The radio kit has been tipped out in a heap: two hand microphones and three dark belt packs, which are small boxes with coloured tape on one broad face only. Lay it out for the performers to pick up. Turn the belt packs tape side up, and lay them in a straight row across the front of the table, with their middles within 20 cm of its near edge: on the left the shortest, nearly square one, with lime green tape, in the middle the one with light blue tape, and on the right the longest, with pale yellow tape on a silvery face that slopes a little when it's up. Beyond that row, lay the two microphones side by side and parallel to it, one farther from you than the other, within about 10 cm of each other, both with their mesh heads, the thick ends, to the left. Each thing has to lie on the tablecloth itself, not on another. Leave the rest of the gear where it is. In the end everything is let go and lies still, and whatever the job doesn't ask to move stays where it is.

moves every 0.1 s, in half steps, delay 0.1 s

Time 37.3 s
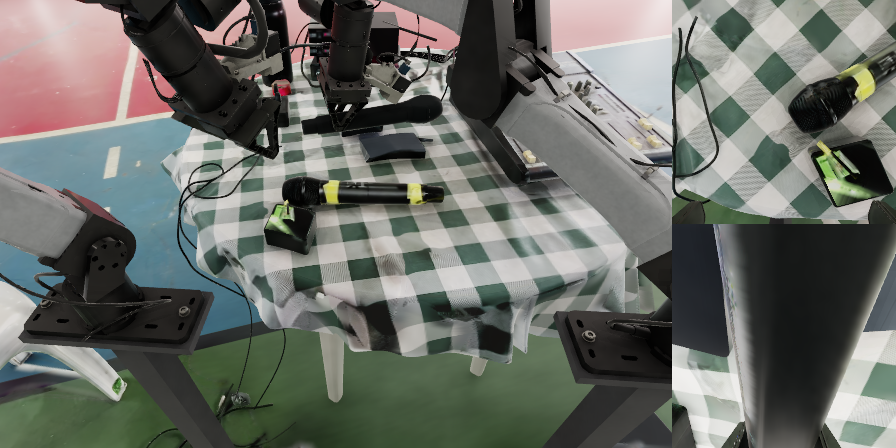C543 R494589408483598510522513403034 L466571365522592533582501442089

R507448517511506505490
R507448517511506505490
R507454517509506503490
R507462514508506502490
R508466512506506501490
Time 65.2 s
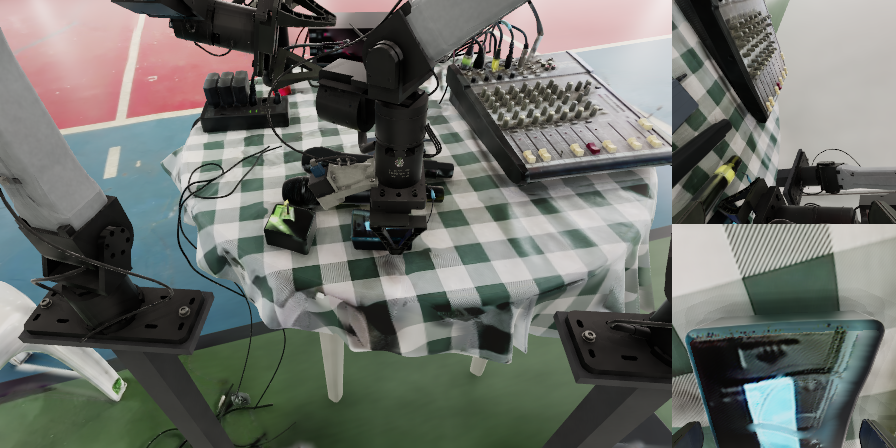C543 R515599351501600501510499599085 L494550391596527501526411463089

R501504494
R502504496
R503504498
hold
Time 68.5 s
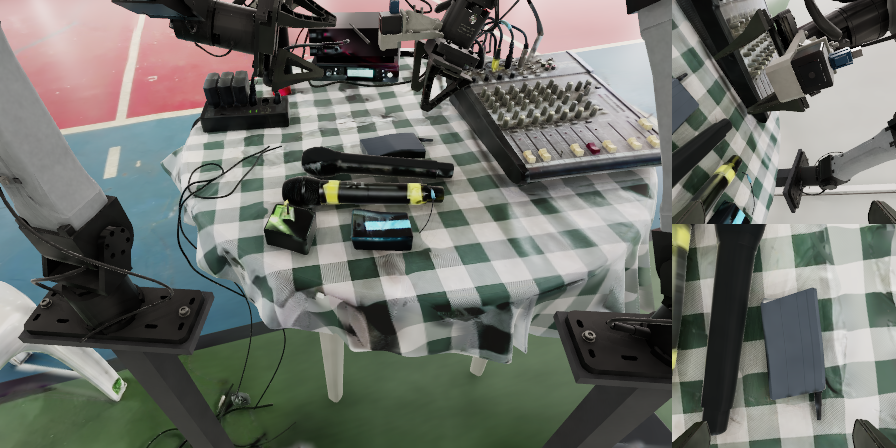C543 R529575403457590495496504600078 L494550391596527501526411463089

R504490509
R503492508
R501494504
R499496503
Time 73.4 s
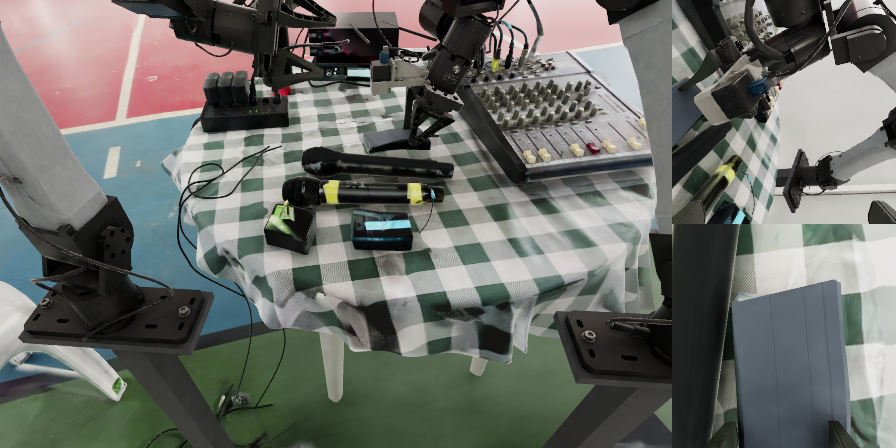C543 R526591403457590493496505600048 L494550391596527501526411463089

R484388508559470530490
R485408493561464533490
R487418487560460534490
R487418485560458534490
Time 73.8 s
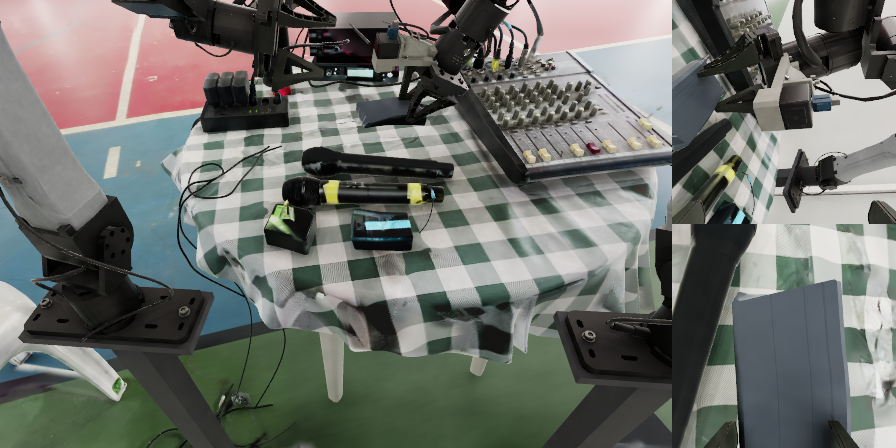C543 R523581405446583513485475596048 L494550391596527501526411463089

R487414487563456535490
R490412490565458535490
R489412488566458537490
R489412483565456535490
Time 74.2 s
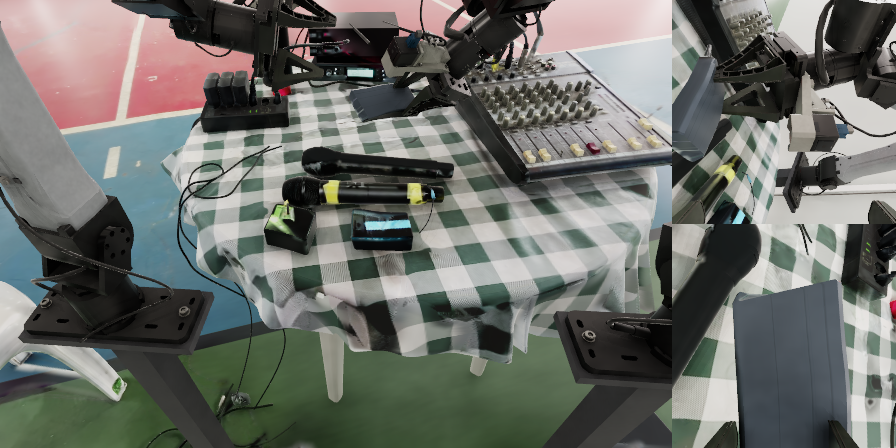C543 R521575405431567525474444579048 L494550391596527501526411463089

R489414481565456535490
R489414481567456534490
R490412478567456534490
R491414477567456534490
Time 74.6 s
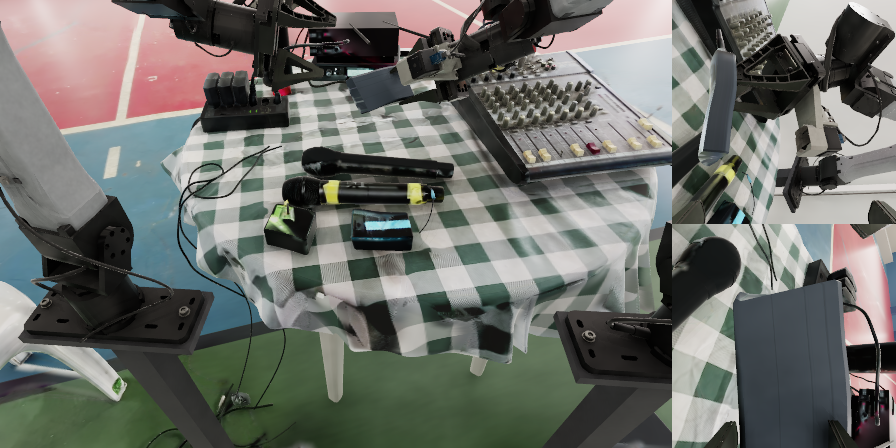C543 R518569405416545530474418551048 L494550391596527501526411463089

R493416476566456533490
R495424472563456532490 L511500502
R495440472559456530490 L522500504
R498460472547460526490 L533502506
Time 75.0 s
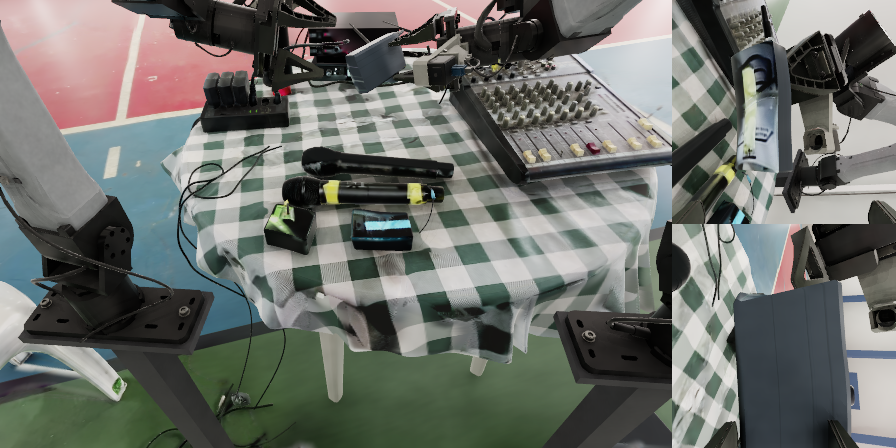C543 R516557404405518524484402510048 L494550392596527501526410464089

R502474474538466520490 L543504507
R505478479525474515490 L543504507
R507482485514480510490 L540502509
R509486492506488505490 L528500510
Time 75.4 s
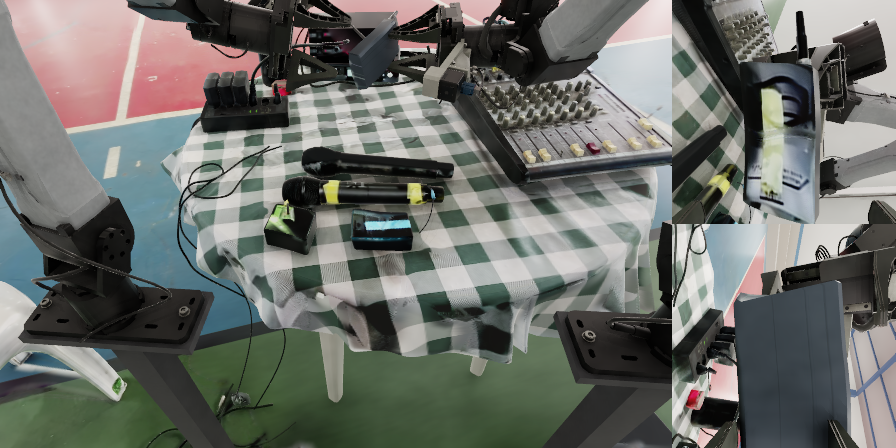C543 R514553401401503511496401484048 L500551392596527500525410464089

R509486496502494503490 L517498508
R509482503 L510498508
R511484505 L509496506
R510484508 L511496505
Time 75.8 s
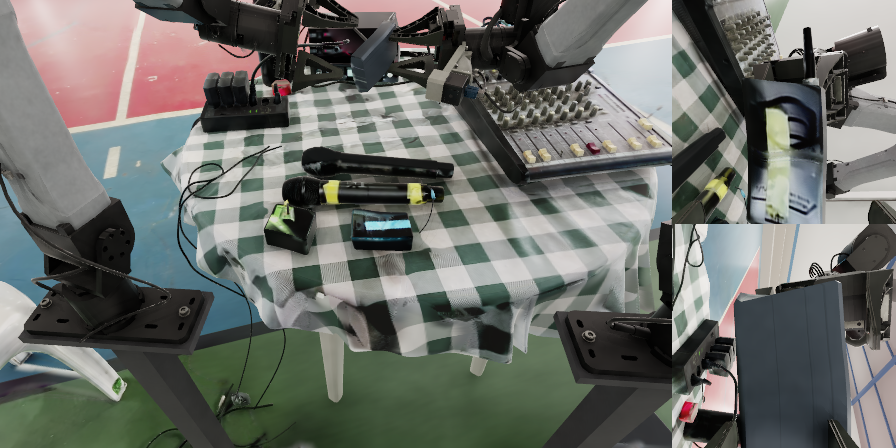C543 R514553399400501506498401484048 L501551393596527500526410466089

R510484508 L509496503
R509484506 L507496503
R505484504 L504498502
R502486503
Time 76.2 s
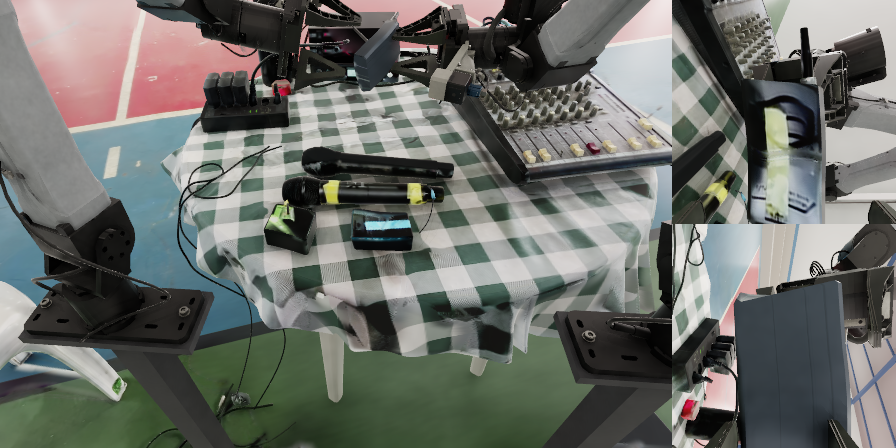C543 R515553400400501507498401485048 L502551393596527501526410464089

R499486503
R499486503
R499488503
R500490500
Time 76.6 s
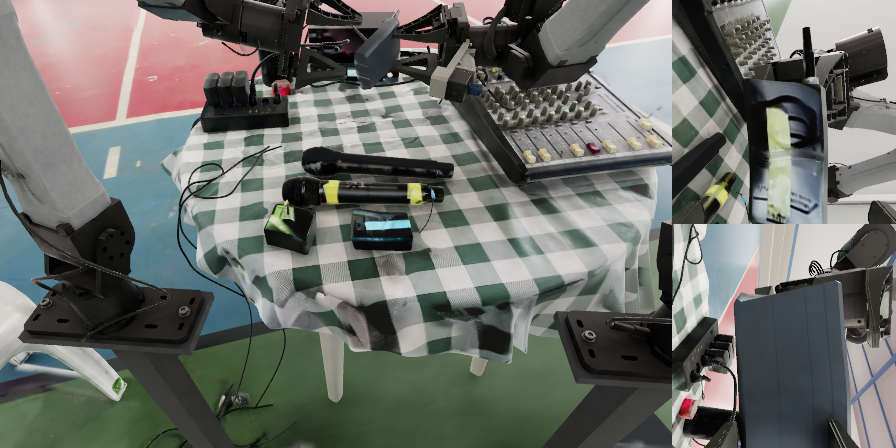C543 R515552400400501507498401484048 L503551393596528502526411464089

R500492500
R500492500
R500494500
R500494500
R500494500
R500494500
R500494500
R500496500
hold
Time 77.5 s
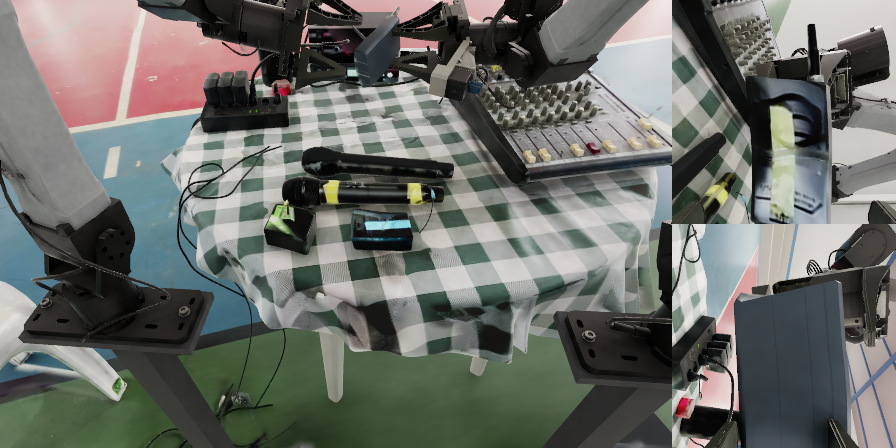C543 R515551400400500507498401483048 L503551393596528502526411464089

hold
hold
L502502499499500498500
L502502499497500495500
L503506493492500491500
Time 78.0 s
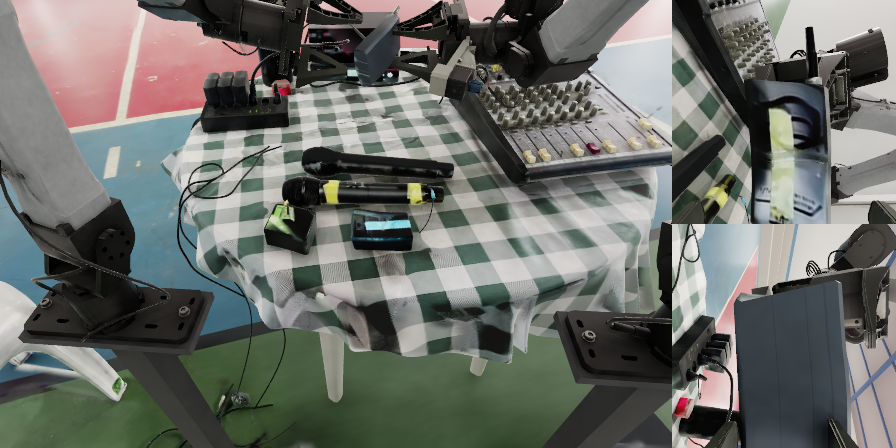C543 R515551400400500507498401483048 L503550394596527502525411462089

L502514489485500489500
L507528478477502487500
L511538473471502486500
L521540474468502488500
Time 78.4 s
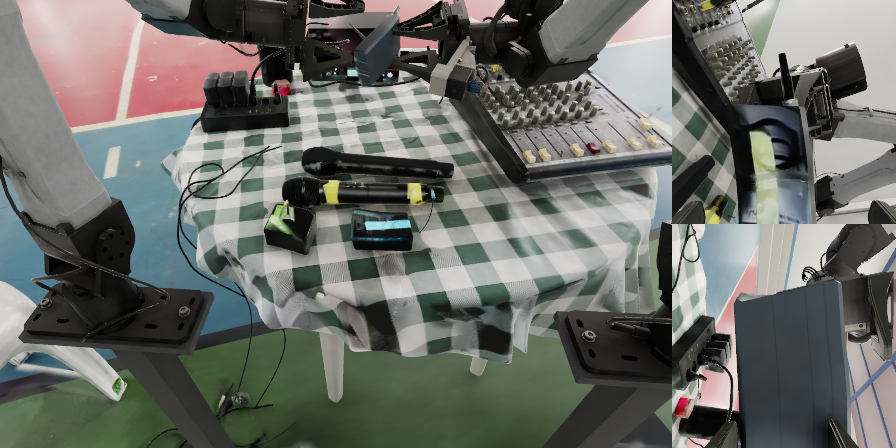C543 R515551400400500507498401483048 L505547396598517504517411458089

L527540476466502492500
L533536480469502497500
L533534485475500502500
L523530491481496504500
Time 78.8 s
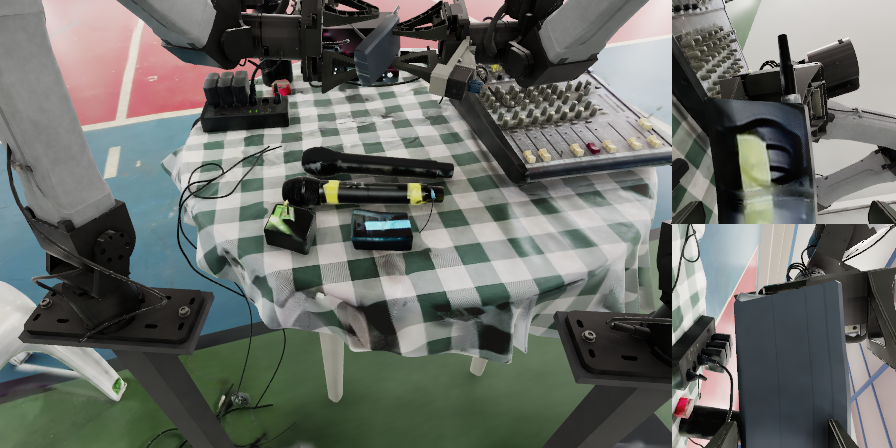C543 R515551400400500507498401483048 L511549393599511500510406466089

L514522500489494502500
L505516504492494503500
L499516503493494505500
L497514502495496503500
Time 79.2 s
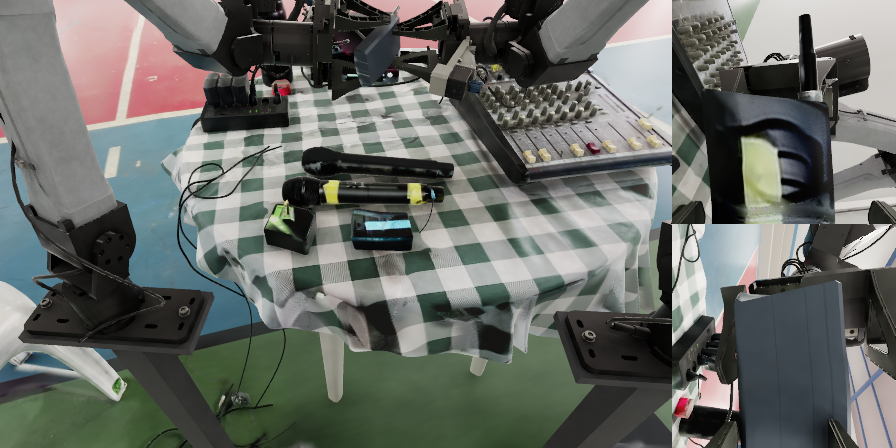C543 R515551400400500507498401483048 L514551392599511499510405470089

L497514502497496502500
L496512501
L496512501
L497512499497496502460
L497512499497498502460
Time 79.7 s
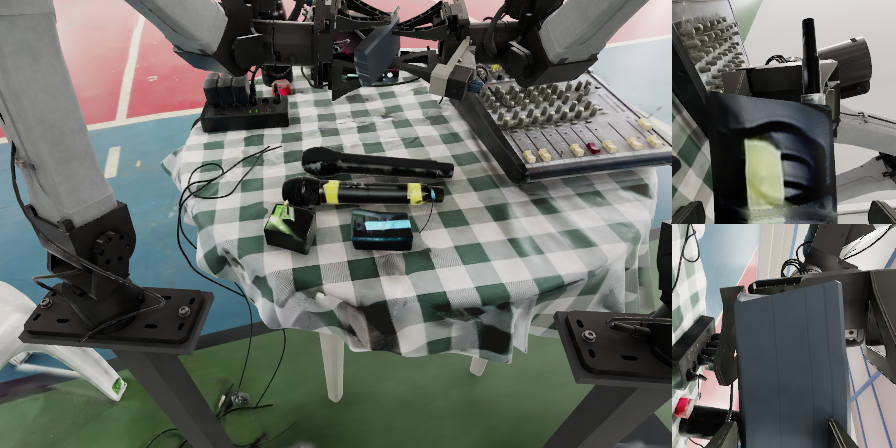C543 R515551400400500507499402483048 L514551392599511501511405471079

L498508497497500502460
R500510500 L498500494500502500474
R500510500 L498500494500502500475
R500510500 L498500494500502500475
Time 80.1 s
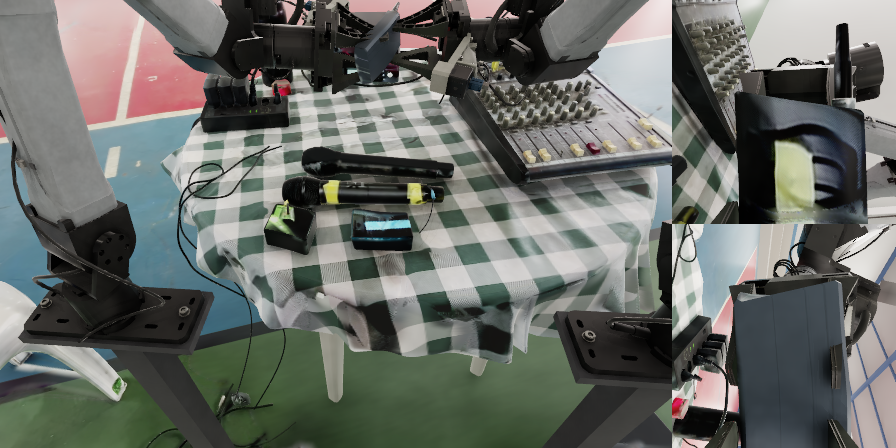C543 R515550400400500506499402481048 L514553393599512502512405472052

R500510500 L498500494
R500510500 L498500494
R500510500 L498500494
R500508500 L499500496
R500508500 L499500496
R500508500 L499500496
R500508500 L499500496
R501508502 L498500497
R501508502
R501506502
R501506502
R501504502497500499532
R502504503497500499532
R501504502499500498521 L501494502
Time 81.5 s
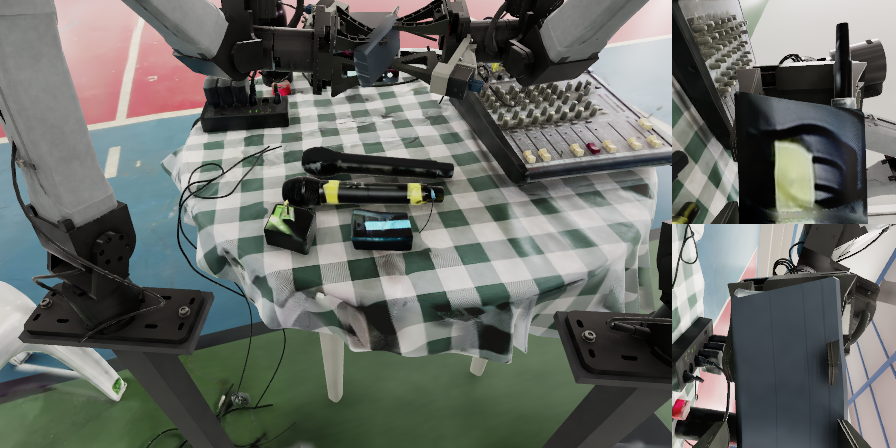C543 R515550399400500506499402482068 L513554392599513501513404474052

L503484508505498497490
L502484511505498497490
L502484511505498497490
R510498500 L500484510
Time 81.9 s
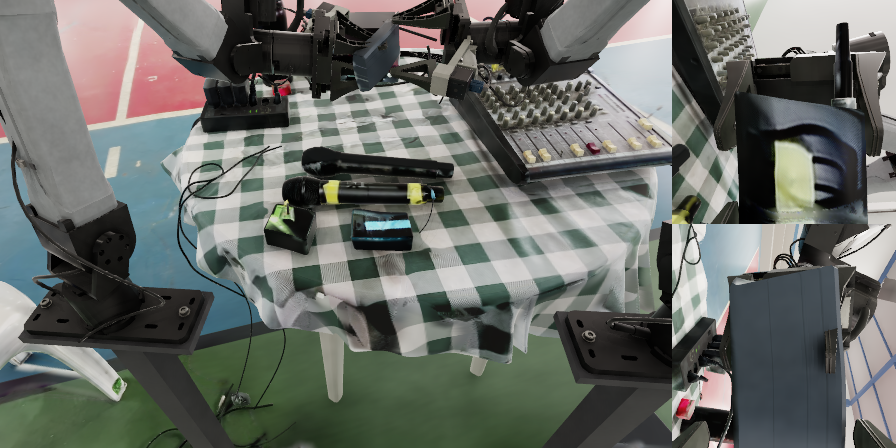C543 R516551400400501506498401483078 L513555391599513500513404474052

R519498499 L497486509
R544498497 L490486507
R561498490498498501500 L485486503
R580498479491502501500 L487492495509504503490
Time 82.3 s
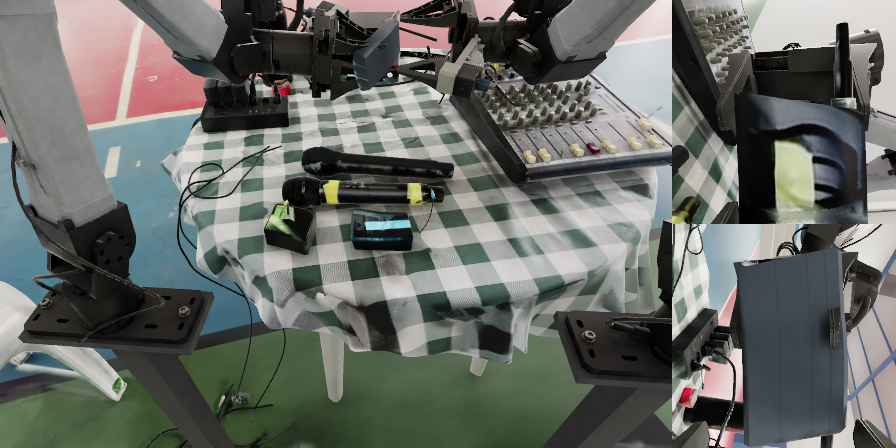C543 R520552402400501510497401483078 L513554391599513500512404474052

R586492470485506503500 L492500484517508508490
R582482464475514505500 L512514468531516513490
R576472463467522508500 L529520458545524516490
R567474464455530509500 L552524448561532519490
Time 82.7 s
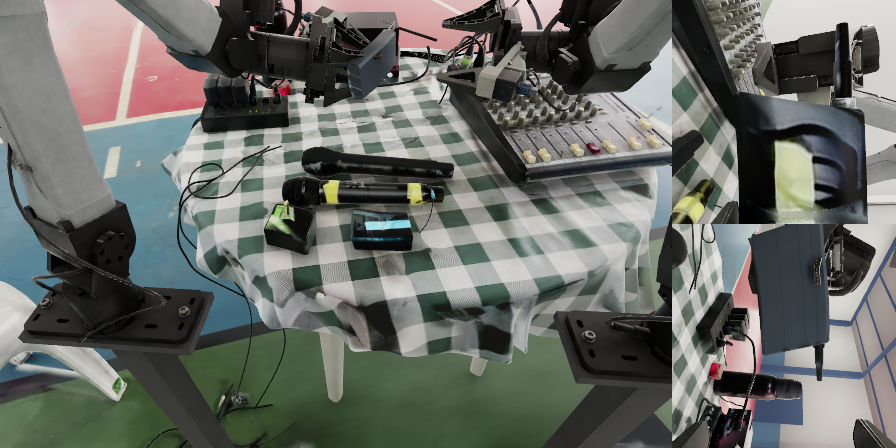C543 R535554400402501520497400494078 L512559388598520496519406472052

R566478469449538511500 L565524443574536520490
R566480477446544510500 L568530447581538522490
R570482481446548510500 L568540451581536522490
R571484483448550509500 L569548455580536525490
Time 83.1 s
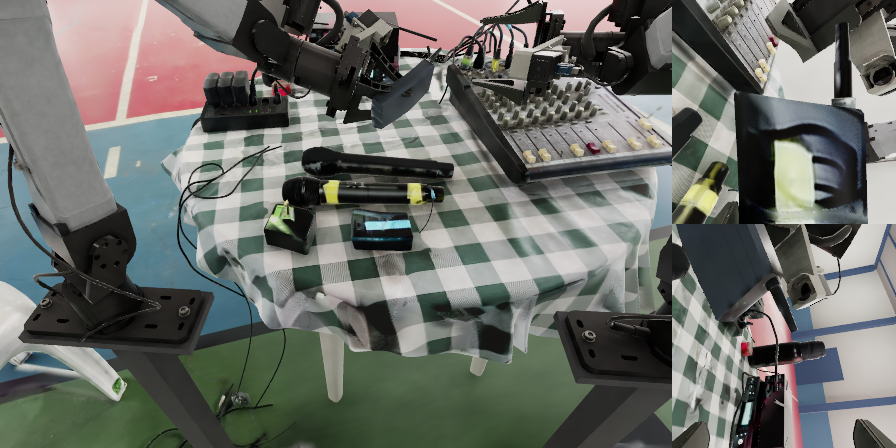C543 R547553395408506538503403524078 L521564375591537482521420444052

R572484485451550507500 L570560457575536529490
R570486486451550507500 L568572458572534531490
R572488485453550506500 L567576459572534531490
R564488488459546504500 L566576458571534534490
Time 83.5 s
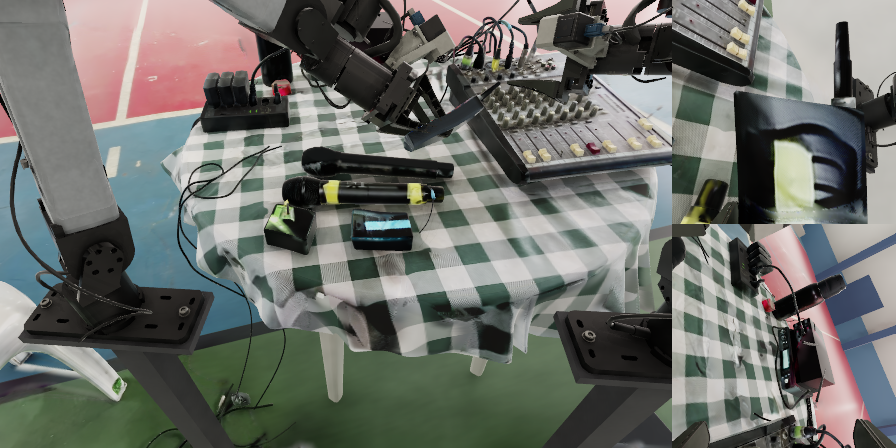C543 R560554392421520558517417552078 L532571363580555479514447417052

R559484491466542504500 L564574459570532535490
R546476500479532502500 L561574465566530533490
R534470504488524501500 L557576471563528532490
R518470505497512502500 L544580482552520527490
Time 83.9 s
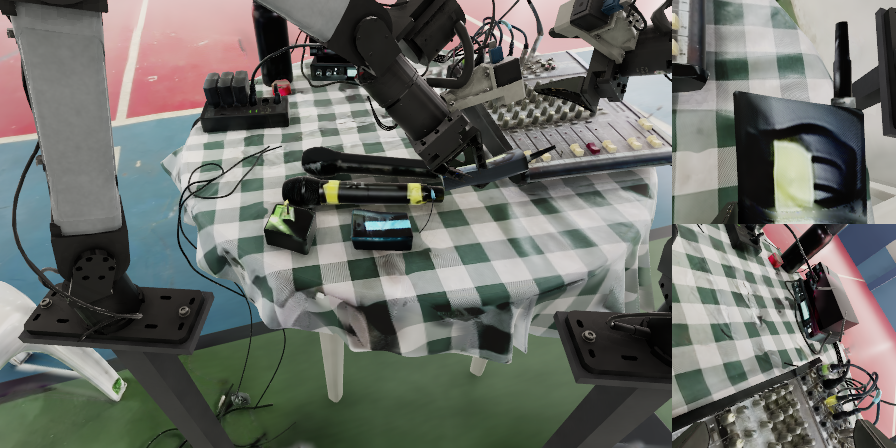C543 R569556390434534567531431565078 L543580352566573484501477403052

R508470504503506501500 L534582489543516524490
R502472503 L517580503530508519490
R499472503 L511574512521502513490
R498472501506500501500 L506560513512498507490
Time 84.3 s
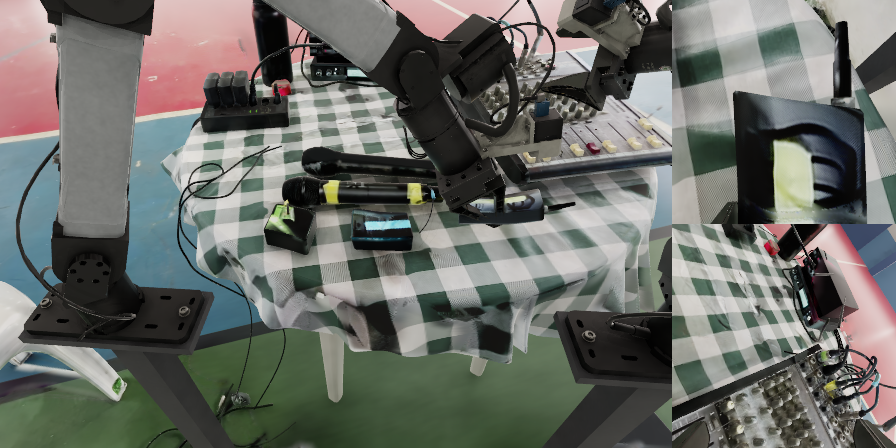C543 R571556390437536569533433566078 L548591348557582492491496400052

R498472501507500503500 L501554509507498507490
R497476499506498501500 L494552502504498509490
R497484499 L489552498502498511490
R497490499 L488546496501498509490
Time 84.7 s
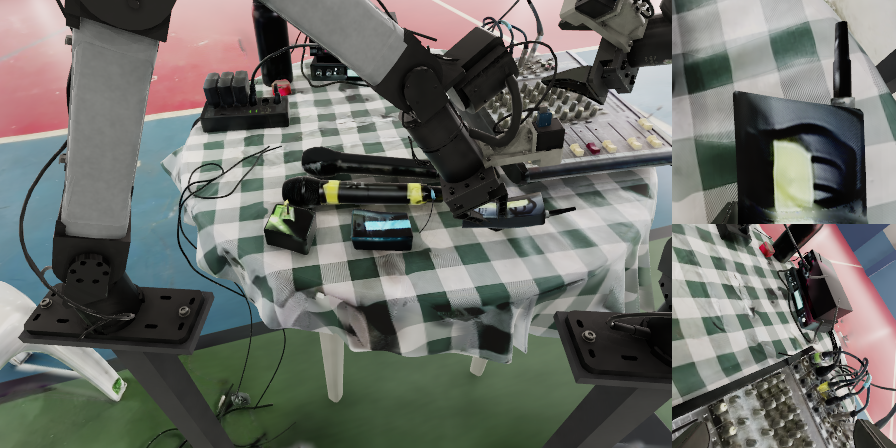C543 R571553391437535570534431565078 L550594350558581495492500400052

R498496497 L487544495500498510490
R498498497 L487542495500498510490
R496498498 L488542496500498510490
L487542495500498510526
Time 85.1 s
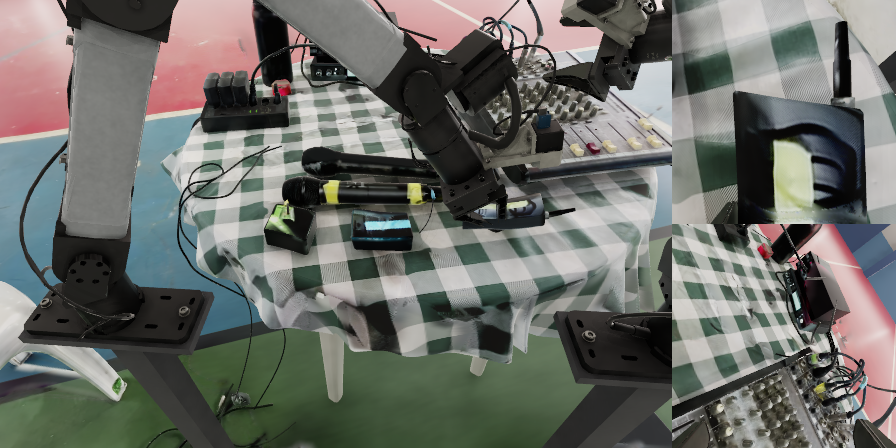C543 R571552391437535570534431564078 L550594350559581495492500400052

L488536496500498510526
L492522498500500507519
L496514501
L496510501
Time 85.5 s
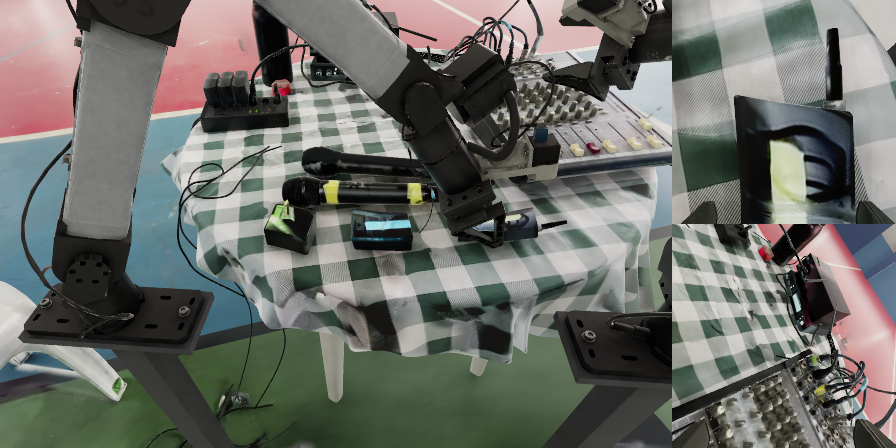C543 R571552390437534569533431564078 L549598350556583495492500400076

L496506501
hold
hold
hold
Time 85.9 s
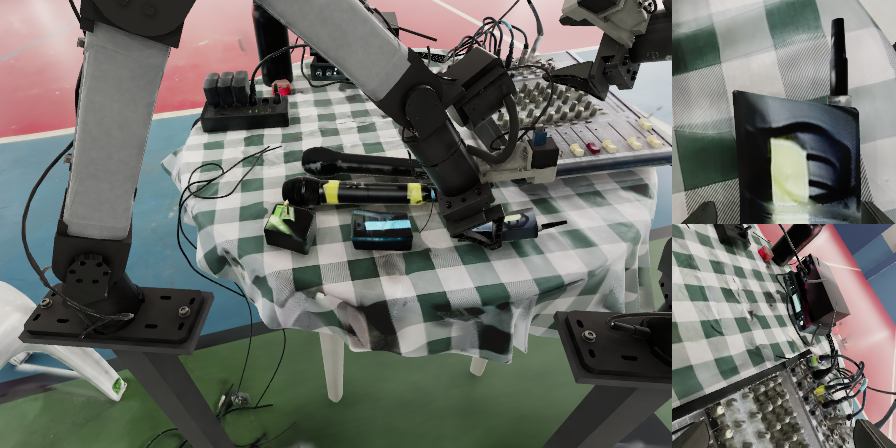C543 R571552390437534569533431564078 L548599350555583496492500400076

hold
hold
hold
L498490501
L496482501
